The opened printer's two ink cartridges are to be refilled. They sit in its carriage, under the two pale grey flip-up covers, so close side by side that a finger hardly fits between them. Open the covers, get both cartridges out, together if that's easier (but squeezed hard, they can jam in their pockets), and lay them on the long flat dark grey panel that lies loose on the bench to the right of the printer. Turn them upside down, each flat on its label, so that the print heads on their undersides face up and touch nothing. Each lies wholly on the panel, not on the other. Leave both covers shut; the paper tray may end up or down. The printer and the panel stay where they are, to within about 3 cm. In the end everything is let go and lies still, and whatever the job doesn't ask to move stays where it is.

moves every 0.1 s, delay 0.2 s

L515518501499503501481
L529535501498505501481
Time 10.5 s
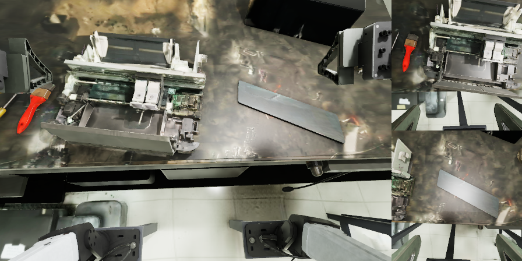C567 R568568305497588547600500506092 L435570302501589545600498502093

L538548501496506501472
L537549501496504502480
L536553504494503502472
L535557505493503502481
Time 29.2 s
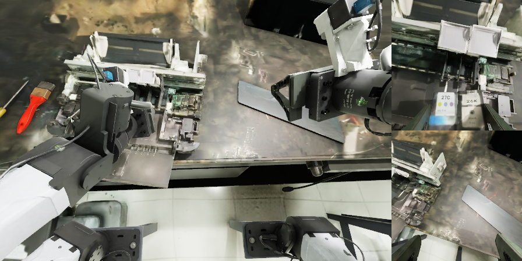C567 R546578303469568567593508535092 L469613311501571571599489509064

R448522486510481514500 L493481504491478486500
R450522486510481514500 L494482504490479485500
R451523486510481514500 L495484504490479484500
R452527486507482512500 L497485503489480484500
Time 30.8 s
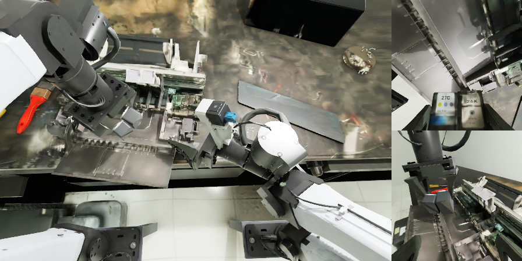C567 R495599294412507547547503588092 L462606300510599500552494585064

R468507495505491505500 L503494501490486487500
R463507501503493504500 L504503505495491490500
R458504508503495503500 L504512510499494493500
R455501513502498502500 L502510509501497495500
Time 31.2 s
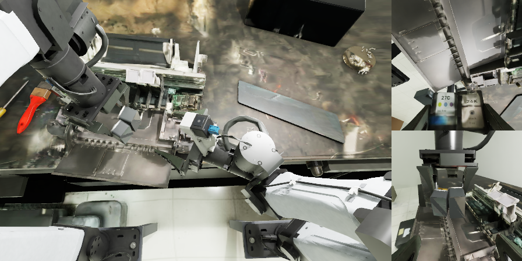C567 R485604291407500538538500593092 L463605298520597488539503592064

R455501517 L500509505500498496500
R463502517500502501500 L498507501499498497500
R470507516498503499500 L498507501
R483507511498503499500 L497507501
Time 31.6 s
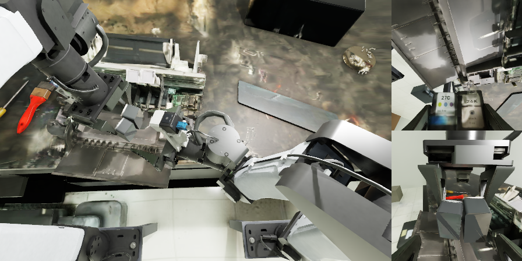C567 R471605295406499534534500594092 L464606299523597489538501592064

R490501508 L497507501
R494498505 L497507501
R494496504 L497507501
R495497504 L497507501
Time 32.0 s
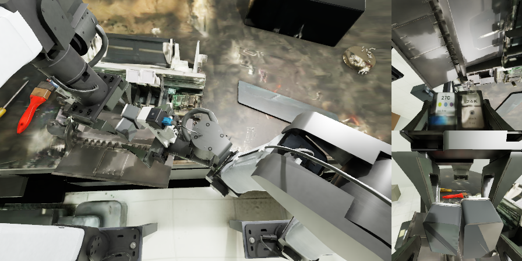C567 R468608297406501535535501594092 L464606299523597489538501593064

R495497503 L498505501
R495497503 L499503501
R495497503
R495497503
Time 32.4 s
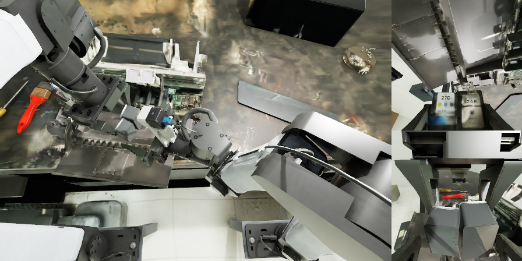C567 R468608297407501536536501593092 L463607300525596489536502593064

R495497503
R495498502
R497500501
hold
